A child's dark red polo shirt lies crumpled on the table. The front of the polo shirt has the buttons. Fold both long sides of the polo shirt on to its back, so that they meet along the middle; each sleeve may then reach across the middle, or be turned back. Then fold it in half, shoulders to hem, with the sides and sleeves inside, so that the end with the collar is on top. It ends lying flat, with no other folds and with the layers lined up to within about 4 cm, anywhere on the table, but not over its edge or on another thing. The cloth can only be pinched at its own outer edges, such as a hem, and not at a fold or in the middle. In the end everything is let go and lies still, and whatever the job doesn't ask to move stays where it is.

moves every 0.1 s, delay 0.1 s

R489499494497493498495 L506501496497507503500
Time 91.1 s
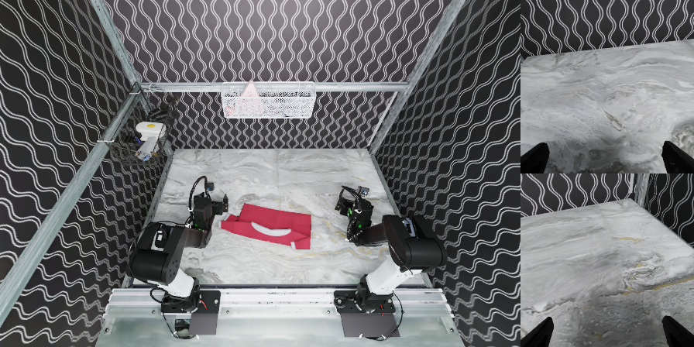C552 R602710378524541588596506471093 L452699380497531595600506501092

R478498489494486496495 L511501492494514506500
R470496483491481495493 L517500488492520508492
R463496482489477494495 L519498487492523509492
R460500480487475493493 L521499487491525510491
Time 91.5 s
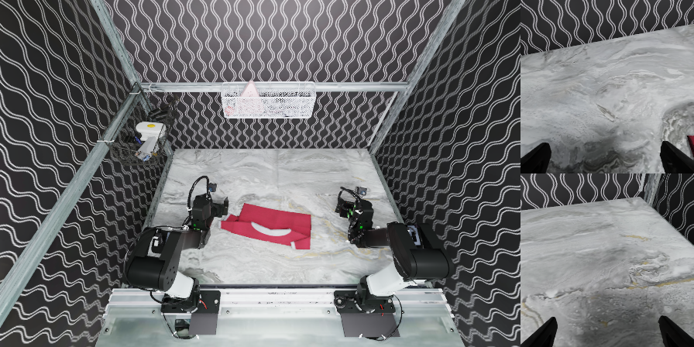C552 R598708375516544588598503481085 L454700377506537593599511489087

R460507477485475492495 L522500488490526510495
R461509476484475492493 L522498488490526510493
R461508476485475492495 L522498487490526510495
R461505477485475493493 L522499485490526510493
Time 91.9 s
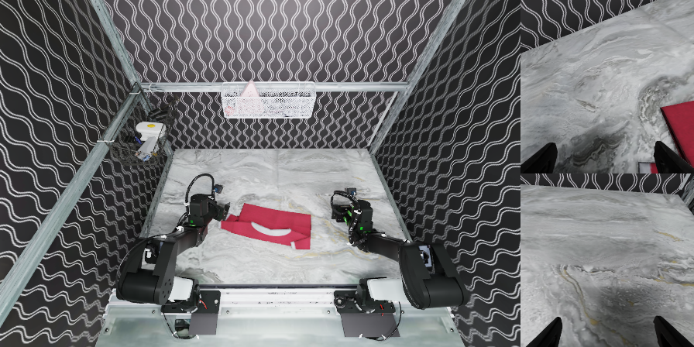C552 R587707369499553585600495504077 L460701373523548585592517466078

R461500479487474493495 L521500484489526510495
R461498480487474493493 L521500483489526509493
R462498478487474493495 L520498482490526509495
R462499477487475493493 L520499481490527509493
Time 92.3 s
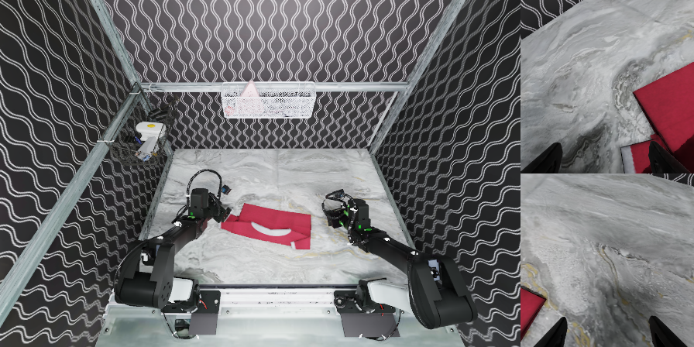C552 R577707363484564575595490528068 L465701369536559572580521443069

R463499476487475493495 L521500480489527509495
R463498475487475493493 L521502480488527509493
R464497476487475494495 L522504479487527509495
R464497475487475494493 L523505476487527509493
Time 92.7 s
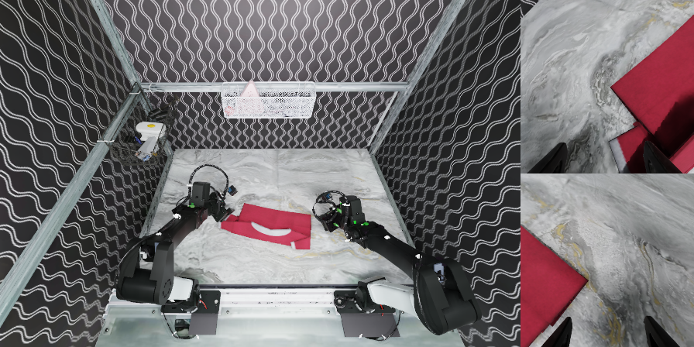C552 R566706357472573562585489551060 L469701366544569557562522425061

R465498474487475494495 L522504475487527508495
R465501473486475493493 L521502475487527508493
R466501472486475493495 L520502476487527508495
R466501473486475493493 L520501475487527508493
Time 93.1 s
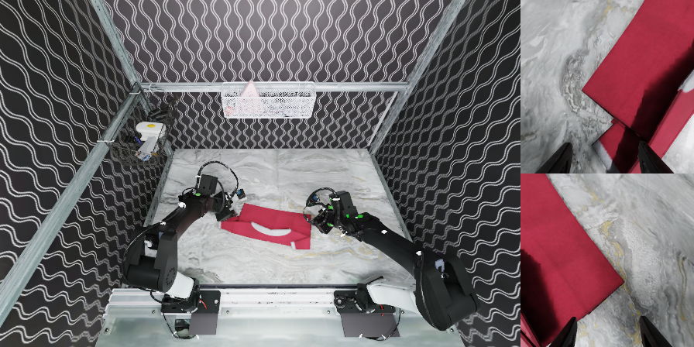C552 R554704351464582544568491573050 L476702361548580535537518409051

R466500472486475493495 L519501474486526508495
R468502473486475493493 L518504473486526508493
R472504474486477494495 L515505475486524508495
R481505478489483495500 L510506478489518506500
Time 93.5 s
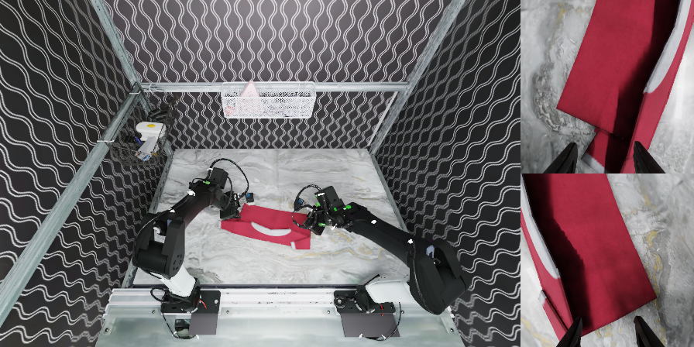C552 R545703346461588528550495586043 L481702357548586517515511402044

R489510482491488497500 L505509482492512505500
R493512486494492499500 L501511486494507503500
R494513490495494500500 L501512490495505502500
R494513491496495500500 L501513492495504501500
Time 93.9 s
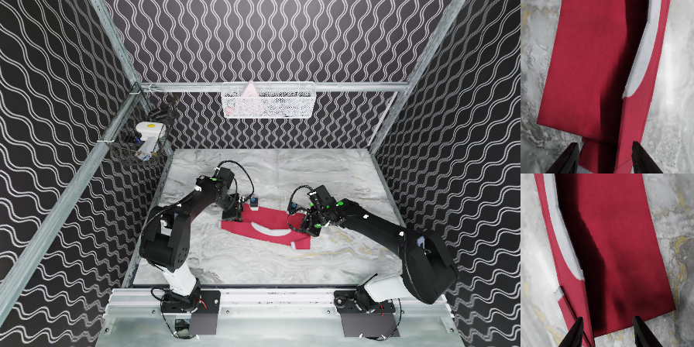C552 R542706343462591518541499591042 L482705353546589507503506400042

R494513491497496500500 L502513492496503501500
R494513491497496500500 L502513491496503501500
R494513493497496501500 L503513492496503501500
R494513494497497501500 L503513493497503501500
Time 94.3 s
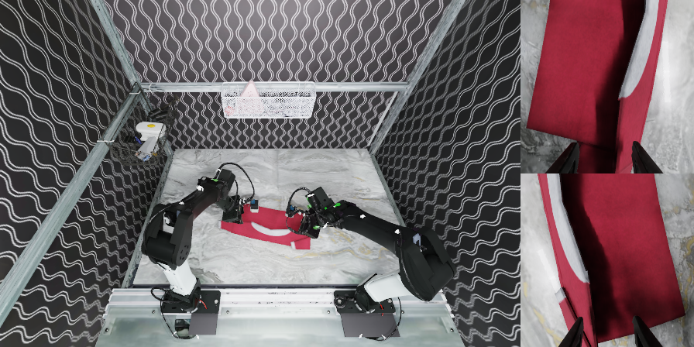C552 R542708342463591517539499592042 L482708353545589505501505400042

R495511494497497501500 L502511493497502500500
R495508493498497501500 L501508493497502500500
R496505493498497501500 L501505494497502500500
R496504493498497500500 L502504495497502500500
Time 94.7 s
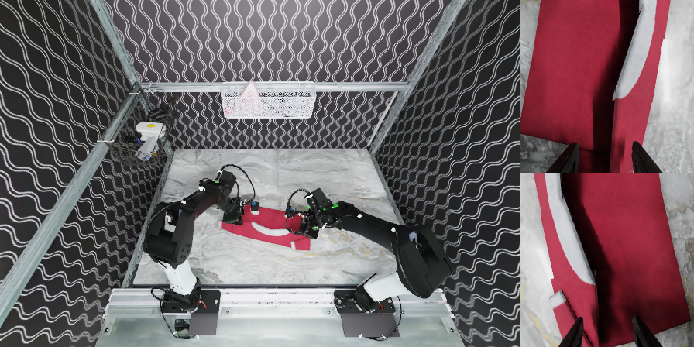C552 R541710342462591516539500592042 L482710352545589504500504400042

R497504493497498500500 L501504495497501500500
R497504493497498500500 L501504495497501500500
R498504494497498500500 L501503495
R499503495 L501502495
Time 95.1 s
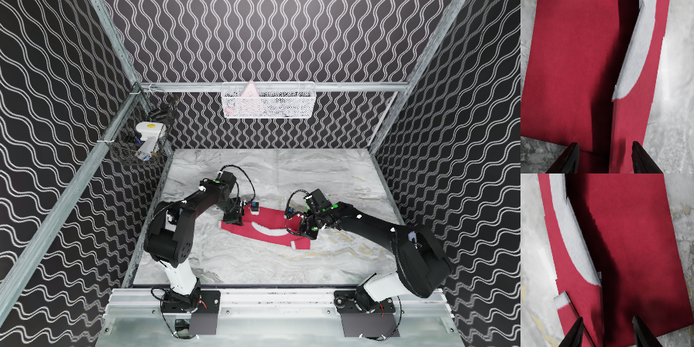C552 R541711342462591515538500593042 L482710352544590503500504400042

R500502496 L502500496
R500501497 L501500497
R500501498 L501500498
L500500498
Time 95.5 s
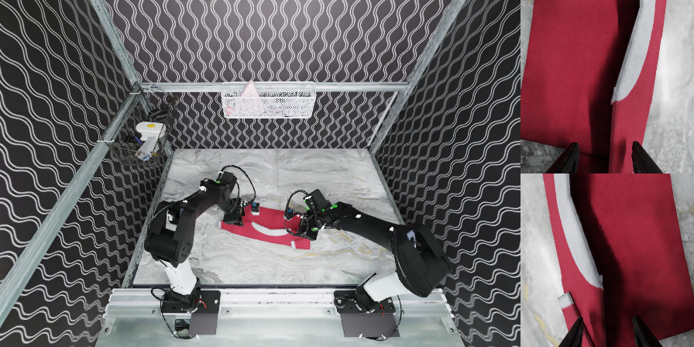C552 R540711341462591514537502593042 L483711352544590503499503400042

hold
hold
hold
hold
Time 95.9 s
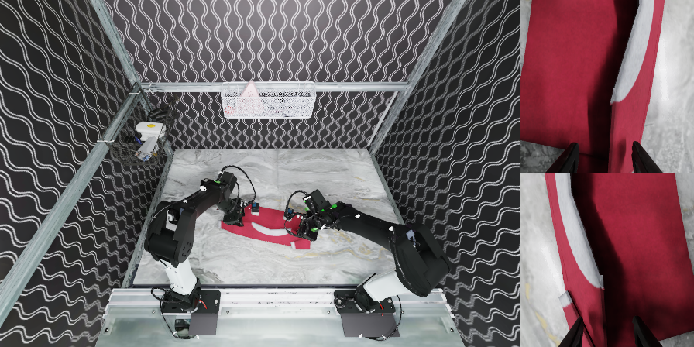C552 R540711340462592513537502593042 L483711351544590502499503400042

hold
hold
hold
hold
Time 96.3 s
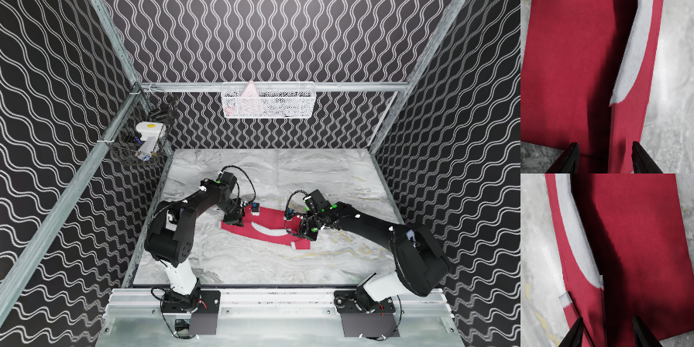C552 R540711340462592513537502593042 L483711351545589502499502400042

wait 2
R499499499509500500500 L501500498507500497500
R498498497516499500500 L502500496515501494500
R499498495523499499494 L503497496522501492494
R499493501528500500494 L506488505529501489494
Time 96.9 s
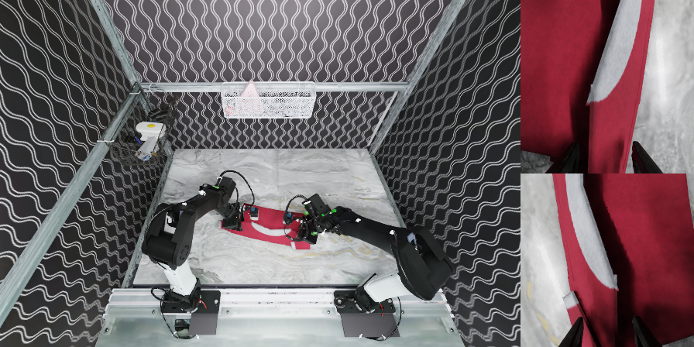C552 R540713337463591516533497594040 L482714346545589503499503400041

R498490507531502501495 L510484513532501487495
R498491509531503501500 L511486513532501487500
R500492514526505500500 L511489517528500491500
R501493519522507500500 L512489522525499494500
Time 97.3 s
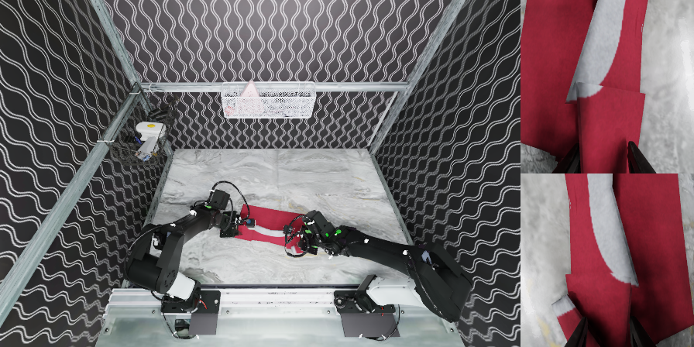C552 R539714333463586536527474592035 L481715343553582521499526403035

R502494522518509499500 L511489526522497496500
R502497520516509499500 L508491526520495498500
R502498517513508499500 L505491524517494499500
R503499513510507500495 L502491520513494499495
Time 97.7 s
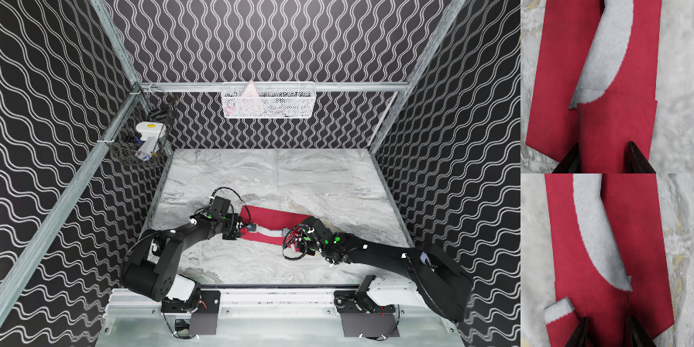C552 R539714336465581548528460587035 L484716345556576533499540408035

R503496511507506501495 L499492516510495500495
R503496509506505501500 L498493513507495500500
R503496507504505501500 L497496509505495501500
R503497507504504502500 L497496508505496501500
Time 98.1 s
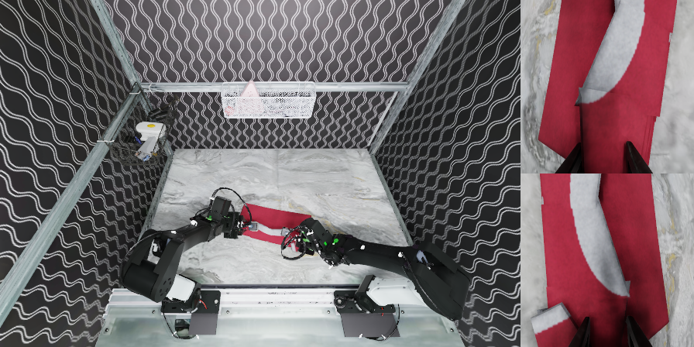C552 R539715338467579553530456585030 L485715348557573538501546411032

R502498505503504502500 L498496507504497501500
R502499503502503501469 L498497505503498501469
R501498502501502501469 L500497504502499500469
R501499501500501500488 L497504498498499502479
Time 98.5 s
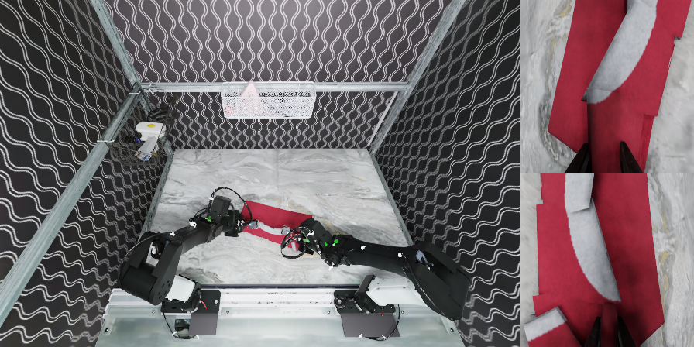C552 R539714339468577556533454582012 L486712351557569545504552415019

R500500499500500500489 L496513492494499503486
R500500499500499500489 L497511493495500502486
R500500499500499500489 L497510493495500502486
L497510493495500502490
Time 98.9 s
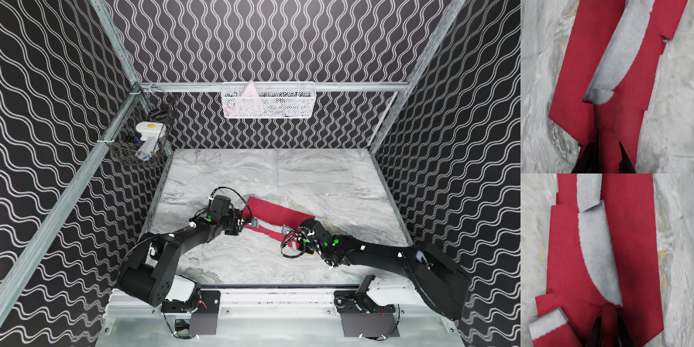C552 R540714340469576556534453582011 L486712352556568546505553415015

L497509493495500502490
L497509493495500502490
L497509493495500502490
L497509493495500502490
L497509493495500502490
L497509493495500502490
L497509493495500502490
L497509493495500502490
L497509493495500502490
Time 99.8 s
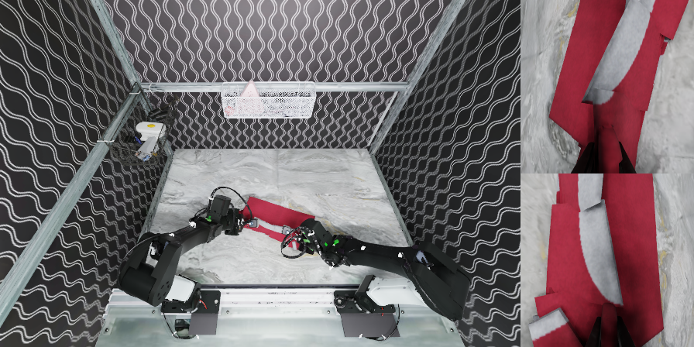C552 R540714340469576557533453582011 L486712352556568546505553416015

L497509493495500502490
R501477503506497500490 L498486493501500500490
R502454506512494501490 L499463492507501497490
R502435508518491500490 L500442492513501495490
R502428510520489499490 L505424498519502492490
R502428511519489496490 L507418501522502492490
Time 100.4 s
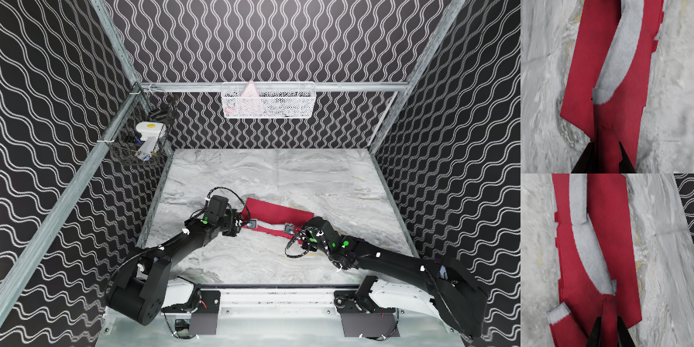C552 R539701340461567563529444577011 L484704349556566550505557418015

R504431511519491494490 L508416503522501493490
R504431510518493493490 L508411505523499494490
R505431509518495494490 L508408506524497494490
R506429510518497494490 L506408505524494494490
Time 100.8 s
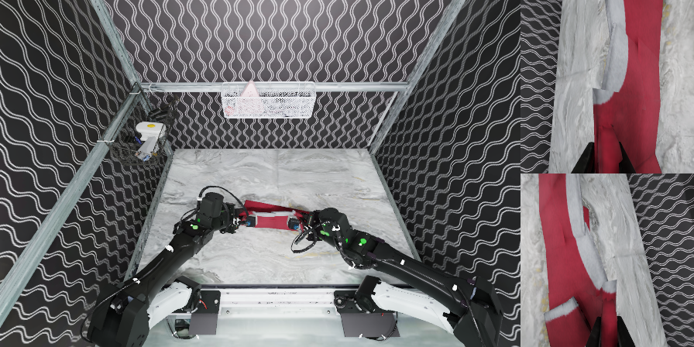C552 R539678343455554572521429567011 L486684348559554560507571430015

R507428511519498495490 L504408505524492494490
R507427512519499495490 L503407504524491494490
R506450509513501496490 L500427505519492495490
R506449508513501496490 L499425504519492495490
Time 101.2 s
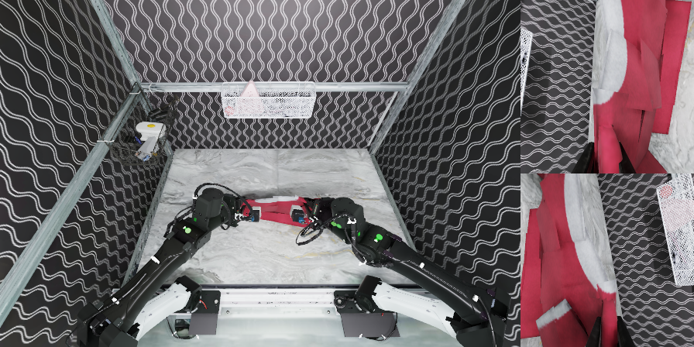C552 R540657346453540579517417552011 L488663348556541572511583445015

R506445508514501497490 L498421503521491495490
R505431510517500498490 L500407501524491494490
R504445509514501499490 L499421502521493493490
R504446509514502499490 L497420503521493494490
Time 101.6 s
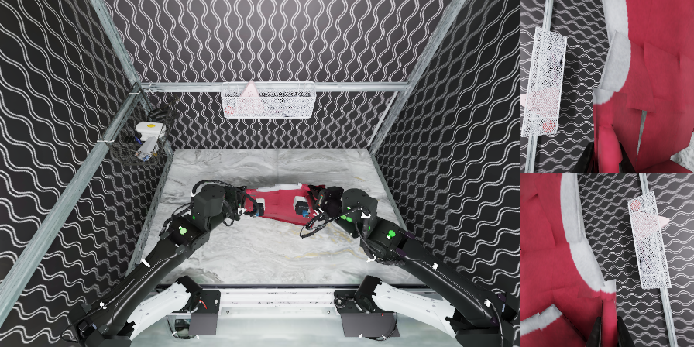C552 R541640348453529583515410540011 L490647349551530580514589457015

R503444509515502498490 L497419503522493496490
R503452508512502499490 L498428502520496496490
R504442507514503501490 L497419501522496494490
R506437507516505502490 L496414501524496493490
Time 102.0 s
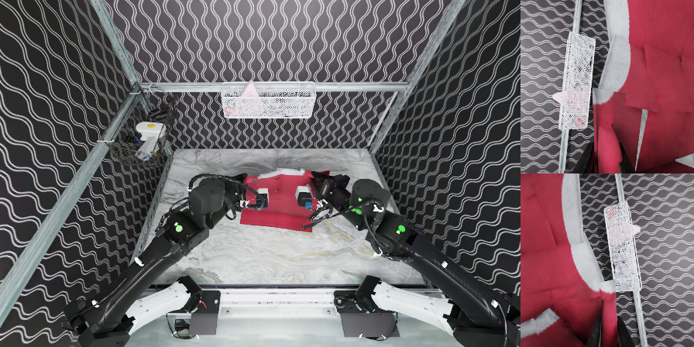C552 R541627350453519586514405529011 L490633350547521586515594469015

R505449507513504502490 L498423500521498493490
R505441506515505505490 L497415498523498489490
R505435505517505508490 L496409498525497486490
R504444505514505508490 L497418497523498487490
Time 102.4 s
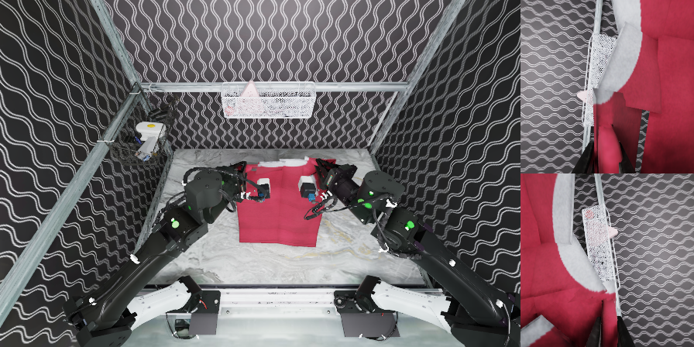C552 R542613351454509589515403517011 L491620352544511589516597481015

R505458504510504507490 L496432495519499488490
R504476502506503505490 L493450493515500490490
R502484502504502504490 L494457493513500491490
R501486502503502504490 L494458492512500491490
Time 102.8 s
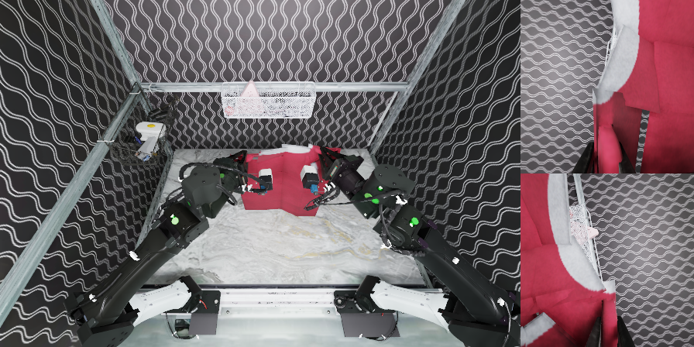C552 R542604352456500590519402509011 L492612353543502590519598489015

R501486502503502504490 L494459492512501491490
R501488502503501503490 L495462492511501491490
R501490500502501503490 L495470494509501493490
R501494499 L496479495506500495490
